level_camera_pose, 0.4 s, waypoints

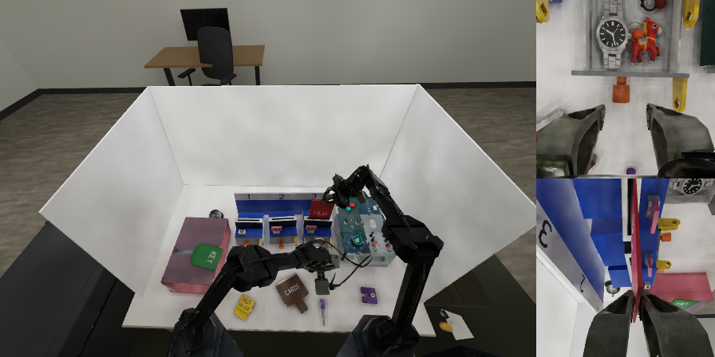R 209 757 586, -57 82 3, -8 -2 -100, 3. L 179 941 393, 10 96 25, 99 -9 -5, 44. Camera 1010, -2 72 69, 100 3 0
R552689396443582503492498400003 L545735348510596525599491495044

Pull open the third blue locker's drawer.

R552686397443582505492501400000
